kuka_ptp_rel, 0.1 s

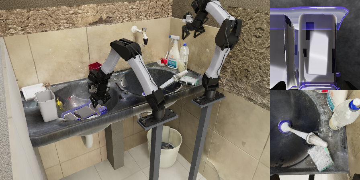R joints -14 76 99 -85 -5 -11, 270 -238 316, 48 -1 -88, -4 -100 -1, 92. L joints 24 126 69 -16 1 9, 394 362 -66, 28 11 -96, 25 -97 -3, 71. Camera -682 735 663, 75 -45 -49, -51 -86 0

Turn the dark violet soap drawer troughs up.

L: PTP_REL {A1 0.06, A2 1.01, A3 0.37, A4 0.64, A5 0.01, A6 0.04}
L: GRIP(69.7)
